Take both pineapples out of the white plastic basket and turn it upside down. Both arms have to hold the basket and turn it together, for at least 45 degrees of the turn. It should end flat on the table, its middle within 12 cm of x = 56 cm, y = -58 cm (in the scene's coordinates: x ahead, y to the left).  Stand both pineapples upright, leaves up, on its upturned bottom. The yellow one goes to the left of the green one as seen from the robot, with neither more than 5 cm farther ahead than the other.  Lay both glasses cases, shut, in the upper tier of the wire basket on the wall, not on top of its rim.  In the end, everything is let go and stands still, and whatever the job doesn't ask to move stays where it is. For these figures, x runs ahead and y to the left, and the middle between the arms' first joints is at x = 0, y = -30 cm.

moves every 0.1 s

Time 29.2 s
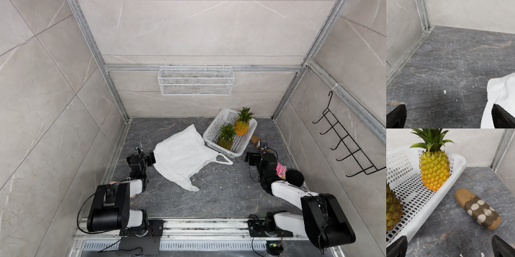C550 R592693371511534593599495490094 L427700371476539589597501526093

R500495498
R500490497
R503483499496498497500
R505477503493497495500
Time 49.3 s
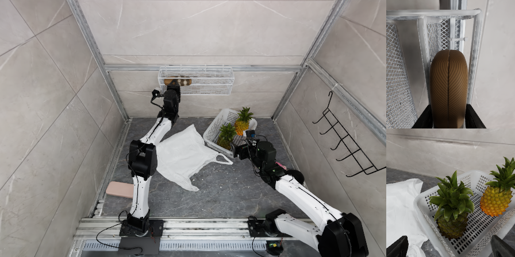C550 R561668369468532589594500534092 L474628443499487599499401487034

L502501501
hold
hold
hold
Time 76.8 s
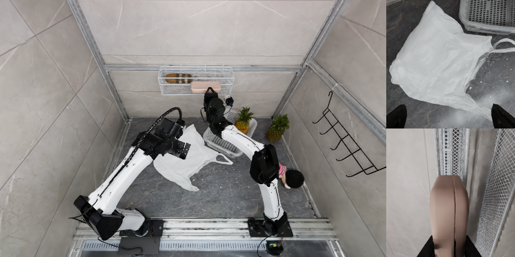C550 R523629427500487599501599513032 L485656352524583550591499458092

R499502500
R499502500
R499502500
R499502500
R499502500
R499502500
hold
R500502500
hold
R500502500
R500502500
hold
R503502503
R507502505
R513502509
R519502512
R521502514
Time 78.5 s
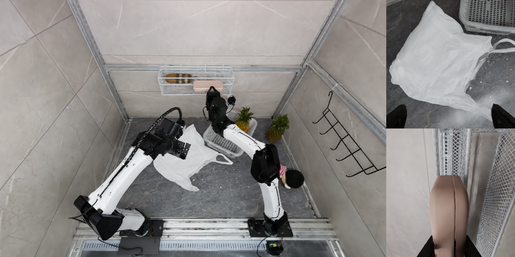C550 R527629429500487599502599513032 L485656352524583550591499458093

R521502514
R519502512
R517503511
R514503510
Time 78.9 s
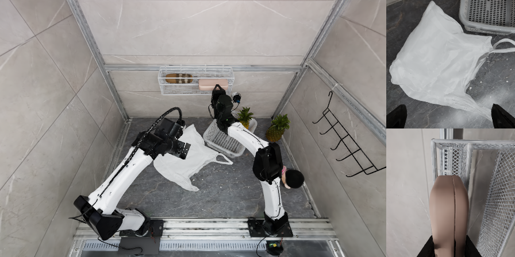C550 R534629433501486599502599514032 L485656352524583550591499458093

R512503508
R506502510
R502501512
R499499516
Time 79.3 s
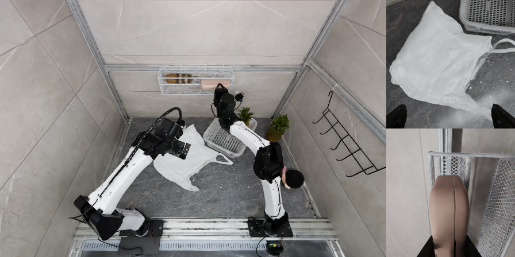C550 R537629436500486599502599514032 L485656352524583550591499458093

R498499518
R499500518
R500501517
R500501514
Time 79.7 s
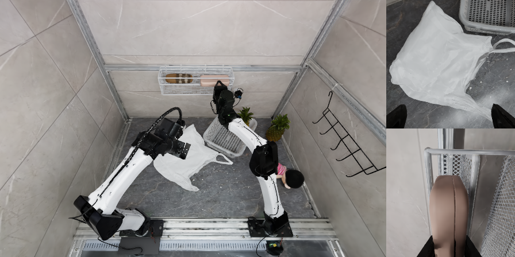C550 R536628440500486599502599514032 L485656352524583550591499458093

R501501512
R500503508
R500503505
R501503504
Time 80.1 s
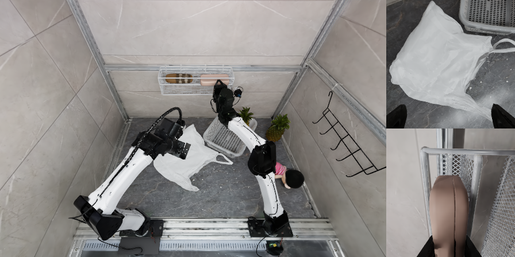C550 R536628443500487599502599513032 L485656352524583550591499458093

R501502503
R501501503
R501501503
R501501503
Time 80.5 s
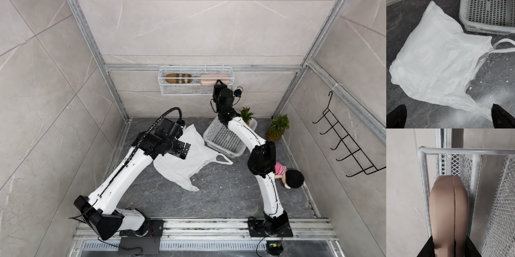C550 R536628443499487599502599513032 L485656352524583550591499458093

R501501502
hold
hold
hold
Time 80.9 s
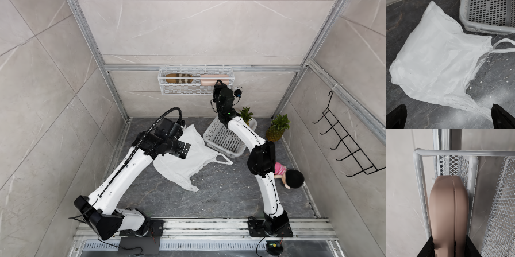C550 R536629443500487599501599513032 L485656352524583550591499458093

hold
R500500500500500500540
R500500500500500500540
R500500500500501500540
R500502500500501500520
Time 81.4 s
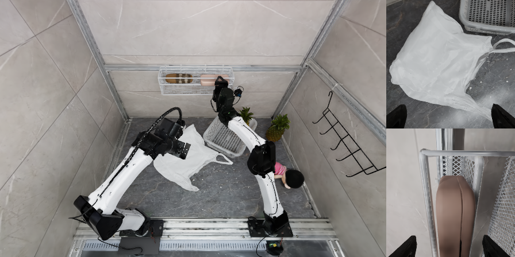C550 R537627443500487599501599513078 L485656352524583550591499458093

R500504501499501500514
R500505501499501500505
R499504501
R500504501
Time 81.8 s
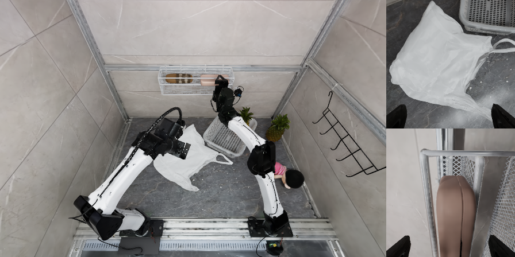C550 R536627443500487599501599513087 L485656352524583550591499458093

R499504501
R497501494499505501500
R496498488499509502500
R493498481499513503500
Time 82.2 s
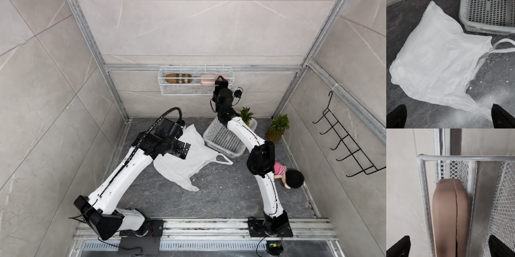C550 R537628443505488599501599512087 L485656352524583550591499458093

R488499476499515504500
R488500474499515504500
R492500475498515503500
R499500480498513502460
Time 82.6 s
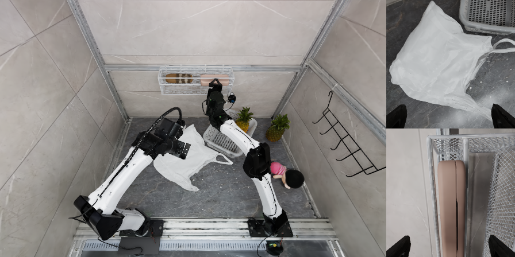C550 R531629436517489598498599512078 L485656352524583550591499458093

R503501485498511502460
R505500490499508501460
R504499493499505500467
R501501501500499498477
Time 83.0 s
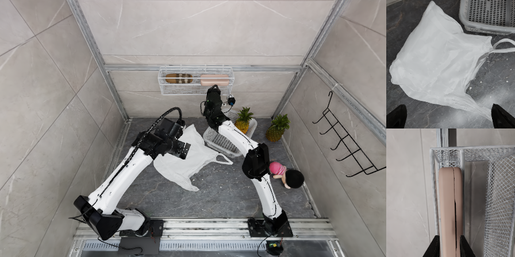C550 R532629434525490596498599511020 L485656352524583550591499458093

R497504508499494497493
R496503514500488496500
R495502519501482494500
R496501522501480494500
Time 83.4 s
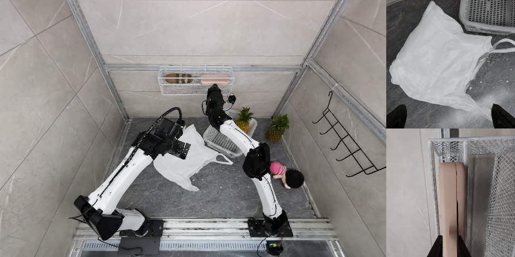C550 R532628437516488598498599513016 L485656352524583550591499458093

R495502522501479494500
R490503519500481494500
R486502517500482495500
R486504514499484495500
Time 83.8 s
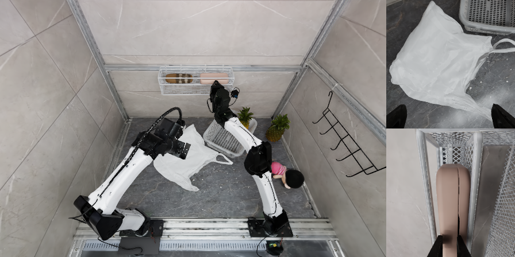C550 R532627443501485599499599515016 L485656352524583550591499458093

R488505512499485495500
R491506508498489496500
R493506505498493497500
R496500494498503500500
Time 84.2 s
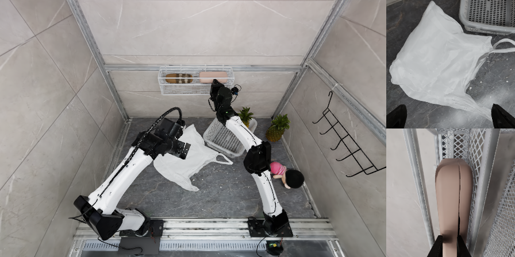C550 R531627446492484598500599516016 L485656352524583550591499458093

R499493484498513503500
R503496475497523505500
R502498466496529506500
R505498467497521504500
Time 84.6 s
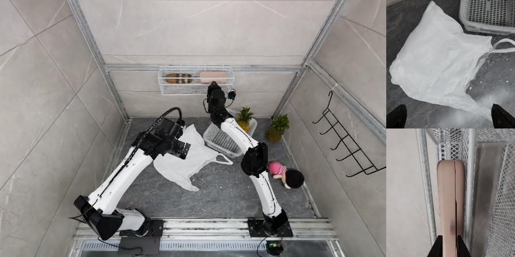C550 R530628441508486599499599514016 L485656352524583550591499458093

R512498473498512502500
R522495473499503498500
R530482469503497497500
R534474463505492493500
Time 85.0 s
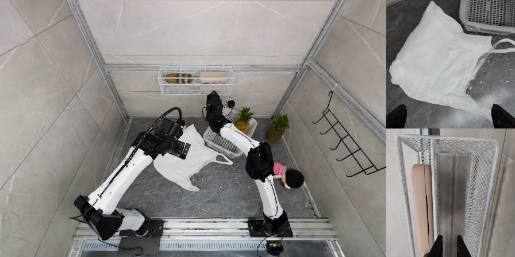C550 R532639433514495599504600504016 L485656352524583550591499458093

R534468461506489489500
R535473465504488481500
R535482469501488474500
R536492476497491466500
